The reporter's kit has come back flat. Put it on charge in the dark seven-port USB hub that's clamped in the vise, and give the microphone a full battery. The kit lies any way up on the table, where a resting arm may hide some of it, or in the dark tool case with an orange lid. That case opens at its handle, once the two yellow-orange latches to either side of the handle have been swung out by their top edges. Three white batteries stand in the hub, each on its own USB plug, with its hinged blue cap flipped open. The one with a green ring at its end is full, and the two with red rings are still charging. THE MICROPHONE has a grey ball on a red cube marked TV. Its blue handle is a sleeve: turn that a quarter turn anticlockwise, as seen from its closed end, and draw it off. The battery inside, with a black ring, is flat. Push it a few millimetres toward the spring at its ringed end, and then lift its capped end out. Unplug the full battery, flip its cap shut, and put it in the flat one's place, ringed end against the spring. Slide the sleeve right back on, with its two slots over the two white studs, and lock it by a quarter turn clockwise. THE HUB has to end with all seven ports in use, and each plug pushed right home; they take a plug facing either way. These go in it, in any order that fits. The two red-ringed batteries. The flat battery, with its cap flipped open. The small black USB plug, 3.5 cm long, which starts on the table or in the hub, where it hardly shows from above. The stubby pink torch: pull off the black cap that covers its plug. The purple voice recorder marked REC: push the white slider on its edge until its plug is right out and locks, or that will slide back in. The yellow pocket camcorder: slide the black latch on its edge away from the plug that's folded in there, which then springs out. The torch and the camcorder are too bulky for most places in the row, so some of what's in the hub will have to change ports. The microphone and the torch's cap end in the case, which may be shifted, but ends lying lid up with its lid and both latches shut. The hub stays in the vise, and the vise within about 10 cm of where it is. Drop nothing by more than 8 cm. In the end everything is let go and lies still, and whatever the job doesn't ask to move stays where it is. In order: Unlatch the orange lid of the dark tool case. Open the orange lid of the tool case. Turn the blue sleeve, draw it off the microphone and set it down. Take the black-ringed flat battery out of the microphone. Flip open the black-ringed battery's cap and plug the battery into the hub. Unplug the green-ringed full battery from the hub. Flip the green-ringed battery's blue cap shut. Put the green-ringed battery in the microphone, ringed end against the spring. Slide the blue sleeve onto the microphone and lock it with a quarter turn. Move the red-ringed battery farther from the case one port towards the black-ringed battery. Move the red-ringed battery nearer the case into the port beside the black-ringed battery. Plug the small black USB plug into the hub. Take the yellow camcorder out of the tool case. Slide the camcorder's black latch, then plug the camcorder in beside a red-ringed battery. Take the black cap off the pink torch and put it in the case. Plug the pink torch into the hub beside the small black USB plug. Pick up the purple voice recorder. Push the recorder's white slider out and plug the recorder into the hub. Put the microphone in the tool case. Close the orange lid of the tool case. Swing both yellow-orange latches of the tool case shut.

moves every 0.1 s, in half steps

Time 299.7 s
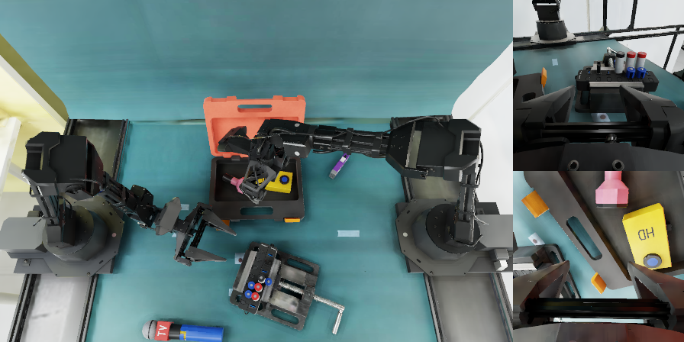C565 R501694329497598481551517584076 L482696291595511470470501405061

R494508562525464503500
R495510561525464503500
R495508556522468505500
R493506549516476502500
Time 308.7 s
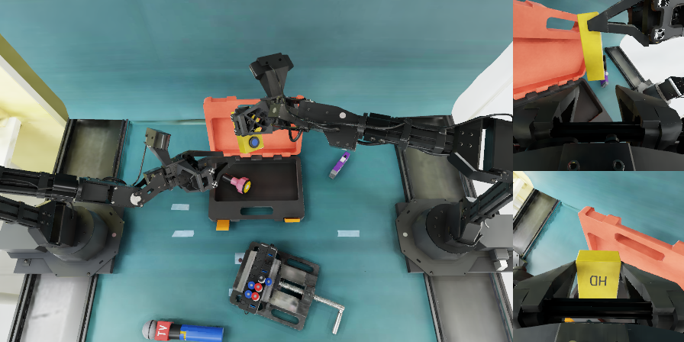C565 R490655359447567551583528549054 L482664339577533554562442447050

R501460503505504515490 L510478508491496494500
R502468501504502510490 L510478508498498495500
R499472502506498507490 L510480506
R500480500507498505490 L510480506
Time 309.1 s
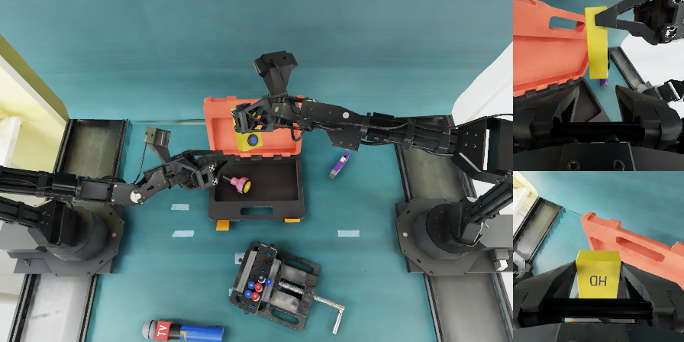C565 R490653360445565552582531547054 L482664340577534555562440450050

R500480500505498504490 L512480503
R500478500505498504490 L509480504
R500478500505498504490 L509480504
R499480502505498504490 L508484501
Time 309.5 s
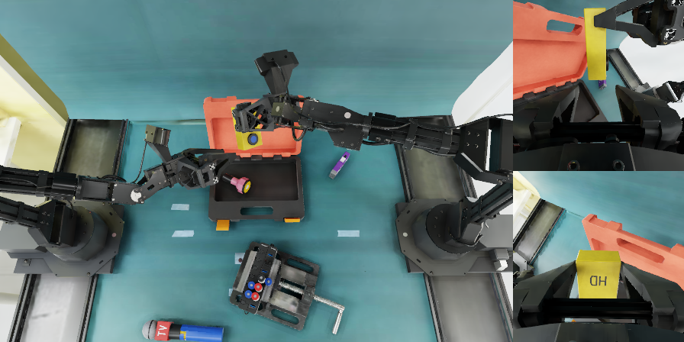C565 R490651360444564553582532548054 L483662340577533555562439450050

R500488500 L506490500
R498496499 L502496501
hold
hold
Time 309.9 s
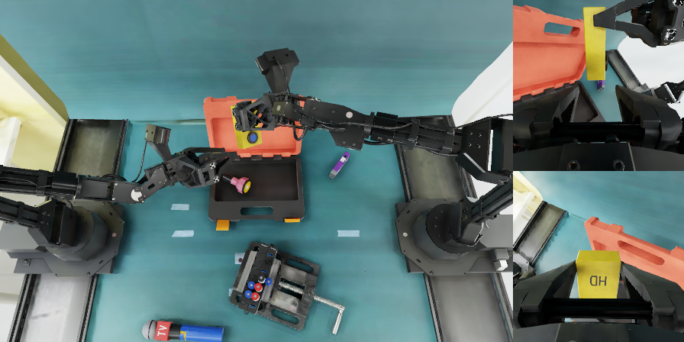C565 R490650360443563553581532549054 L483661341577532555561439449050

hold
L513506510
L523508518
L526512521497498501500
L518508514
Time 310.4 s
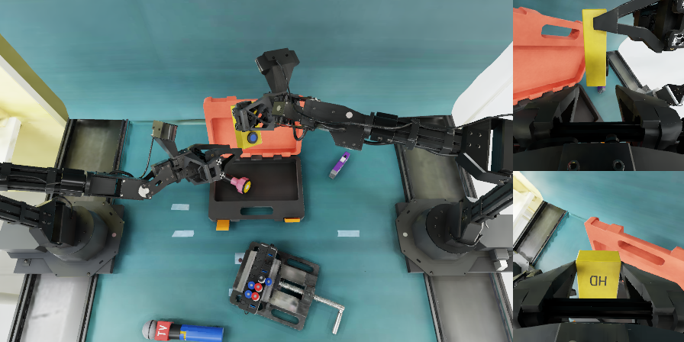C565 R490650360443563553581532549054 L486662343577532555561439449050

L515508510
L514510508
L515508510
L515508510
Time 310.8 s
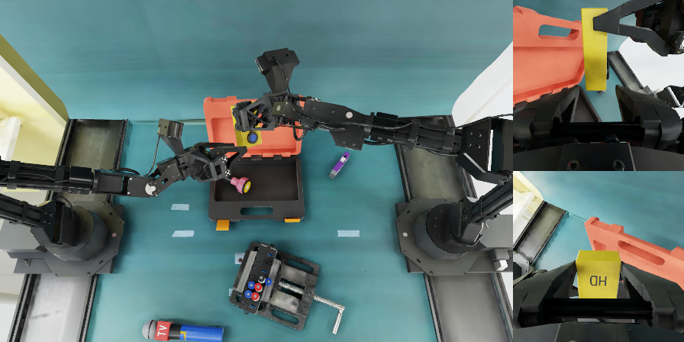C565 R490650360443563553581532549054 L489663345577533555562439450050

L515506510
L513508510
L510506506
L507506505
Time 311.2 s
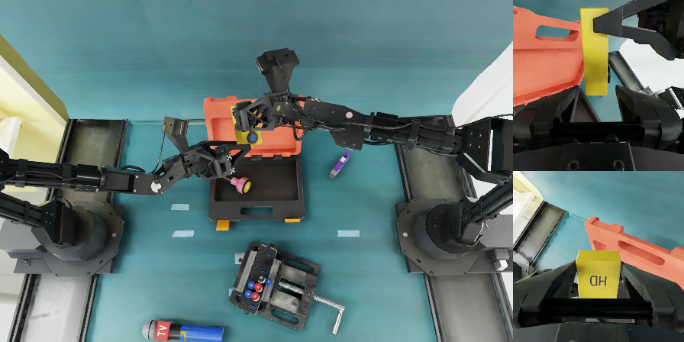C565 R490650360443563553581532549054 L491664346577533555562440450050

L503504503
hold
hold
hold
hold
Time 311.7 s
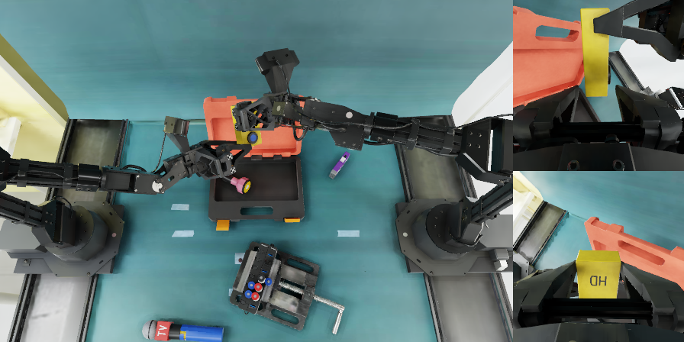C565 R490650360443563553581532549054 L491664347577533555562439450050

hold
hold
hold
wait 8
L500500500500498500460
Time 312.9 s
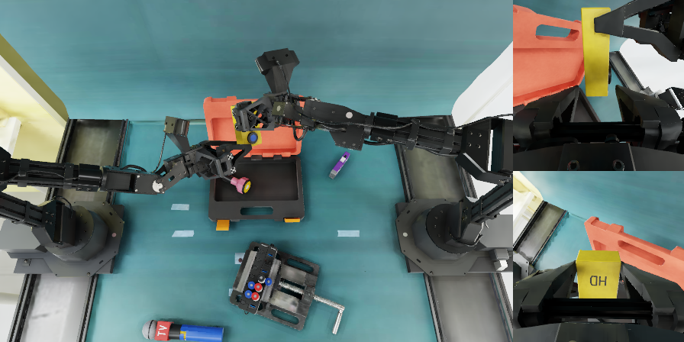C565 R490650360443563553581532549054 L491664347577533555562439450043

L500500500500498500460
L501498498502500501464
L501498498502500501471
L501498498502500501471
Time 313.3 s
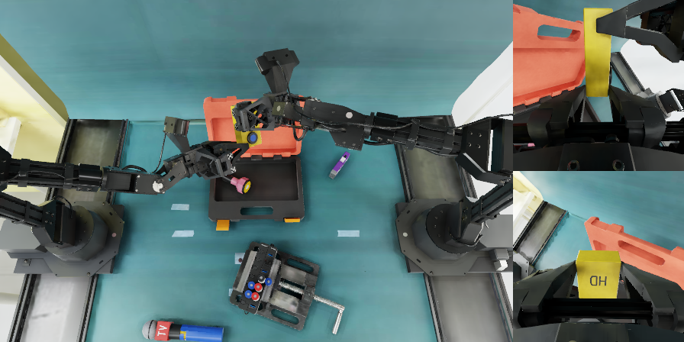C565 R490650360443563553581532549054 L491664347576533556562439451029

L501498498502500501471
hold
hold
hold
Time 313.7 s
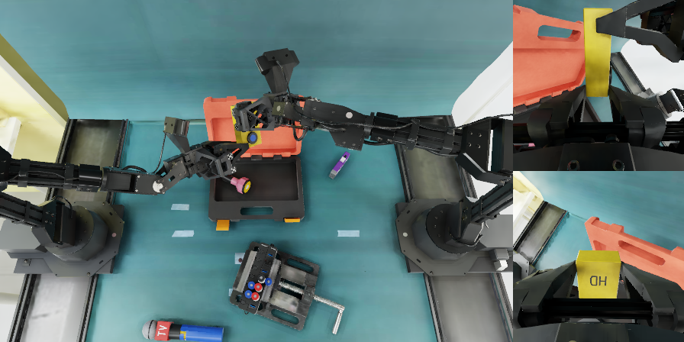C565 R490650359443563553581532549054 L491664347576533556562439451029

hold
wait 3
R500500500500500500520
R503500499500500500520
R502500501500500500517
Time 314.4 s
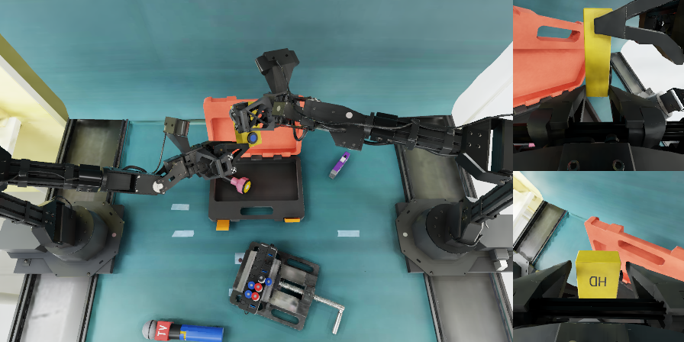C565 R490650359443563553581532549071 L491664347576533556563440450029

hold
hold
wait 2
R518482483
R534462469
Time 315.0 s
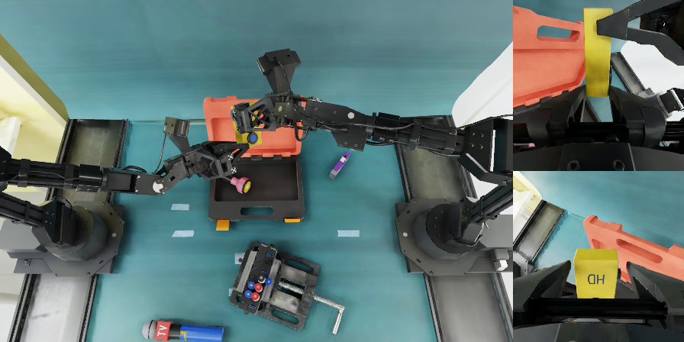C565 R492649359444563553582531548072 L491664347576533556562440450029

R529460471
R526468457503490503500 L505500504513502499490
R530474443506480507500 L510498506527504498490
R521480453506482507500 L506502507524504499490
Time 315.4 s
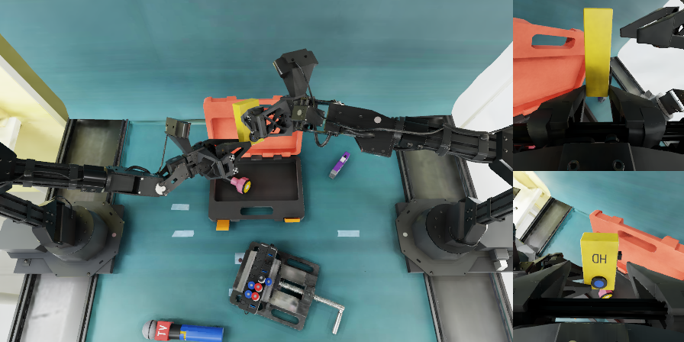C565 R498643351439561551578532554072 L493662348577526558561443444029

R523486449508478512500 L508504497527508498490
R530496443510470513500 L512506492531510498490
R537500431514464519500 L516506481536516495490
R538506427513464520500 L518506471535520493490
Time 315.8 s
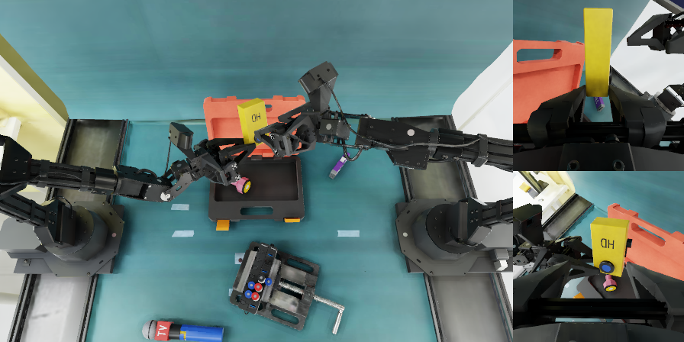C565 R505642341426551543564534569072 L496661346582512556554453430029

R539518430515466521500 L520506456532526491490
R540524432515466521500 L518506449530528490490
R540530432515466521500 L515510441525530491490
R540534432514468523500 L514512434522532489490
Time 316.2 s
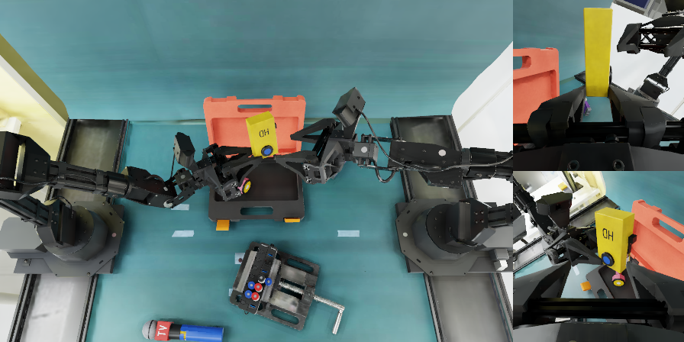C565 R514644329412536531543532584072 L500660337591497542538463415029

R534538432514470525500 L510516426517536490490
R530542430514468525500 L507516423515536491490
R516532455507478514500 L501516451509524495490
R509530456506480513500 L495516453504522495490
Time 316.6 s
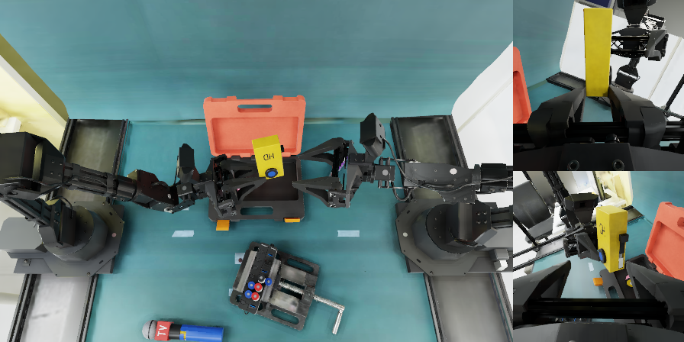C565 R519649320404521519524530592072 L503661325597488523518469407029

R505534455506482513500 L492516456501522496490
R503532454506482513500 L490518455503522497490
R500526468501488507500 L492516471503514499490
R496522488497494501500 L490516477500512500490
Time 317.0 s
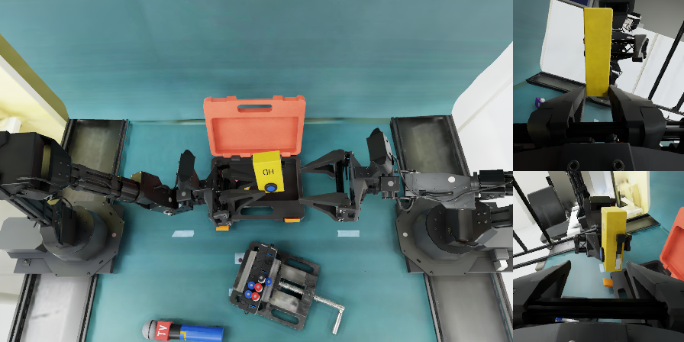C565 R521651313401511510513528595072 L503662318598484510505471404029

R494522498 L489516478498512499490
R493522501 L489516478498510499490
R494522504498502495500 L489516485497508501490
R494522504498502495500 L489514485497506501490
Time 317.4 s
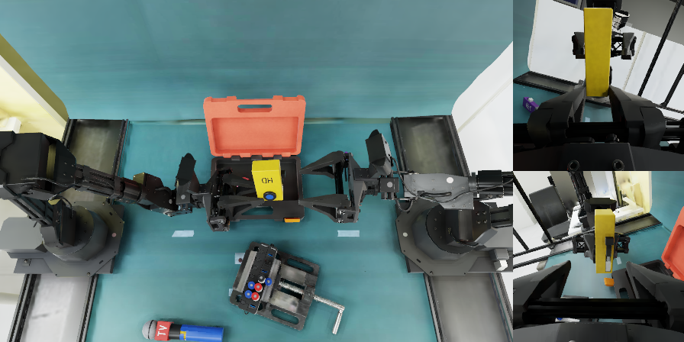C565 R521652313401512510513528595072 L502663314598482503498471404029

R496516500 L489516485499506502490
R496508499 L489514485499508502490
R499504497 L491514485497508501490
L492512493
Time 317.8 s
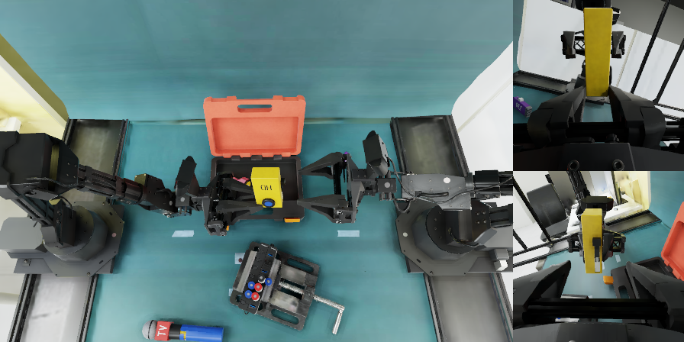C565 R520653313401513510513529595072 L502664310598482498493472404029

L491510501
L491508505
L491510505
L491510505
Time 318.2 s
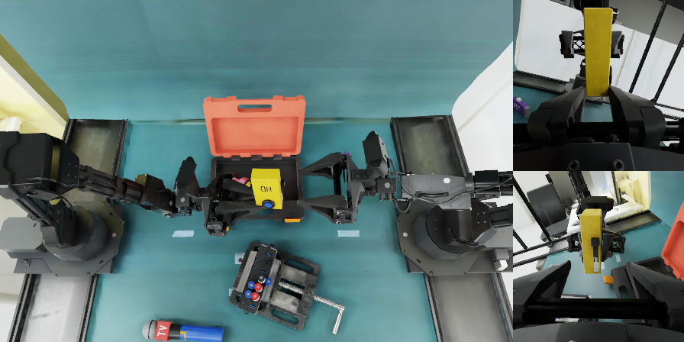C565 R520653313401513510513528595072 L502664310598481497492472404029

L491510505
L495506507
L496504505
L499502504
